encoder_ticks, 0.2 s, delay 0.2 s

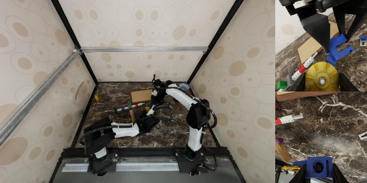R joints 27 116 104 -73 -16 22, 339 -76 136, -7 28 -96, 8 -95 -29, 40. L joints -66 100 50 10 -50 -1, 287 -20 132, 90 -15 -40, -34 -81 -47, 59. Camera -55 64 799, 63 -1 -77, -1 -100 0
2361,3368,3227,1215,1869,2302,40,1299,3187,2622,2164,1482,2040,59

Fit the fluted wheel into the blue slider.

2361,3368,3227,1214,1868,2302,0,1299,3184,2622,2159,1485,2039,57
